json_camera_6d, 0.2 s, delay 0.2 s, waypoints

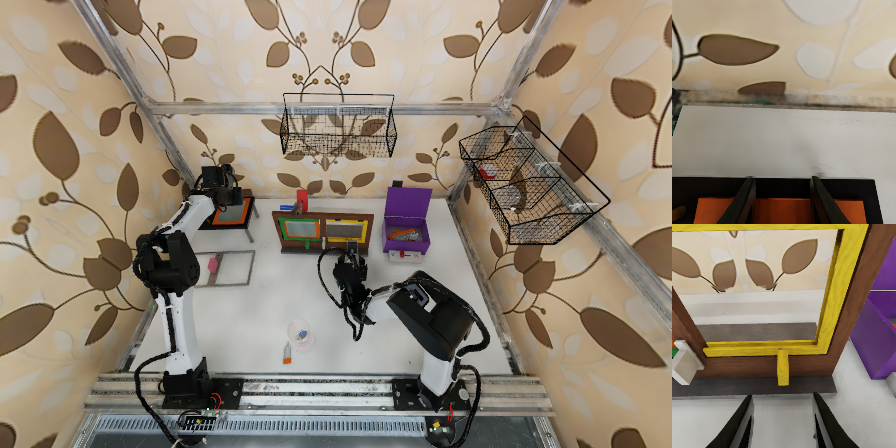R 52 106 836, 5 -58 82, 100 3 -4, 41. L -396 -111 955, -3 -14 99, 100 -1 3, 37. Camera 801, 0 -63 -78
{"right": {"position": [0.052, 0.106, 0.836], "rotation": [0.005, -0.817, -0.576, 0.999, 0.032, -0.037], "gripper": 0.041}, "left": {"position": [-0.396, -0.111, 0.955], "rotation": [-0.010, -0.990, -0.141, 1.000, -0.014, 0.028], "gripper": 0.037}}

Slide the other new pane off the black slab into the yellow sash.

{"right": {"position": [0.052, 0.106, 0.836], "rotation": [0.004, -0.818, -0.575, 0.999, 0.032, -0.038], "gripper": 0.040}, "left": {"position": [-0.396, -0.099, 0.961], "rotation": [-0.010, -0.990, -0.139, 1.000, -0.014, 0.028], "gripper": 0.038}}
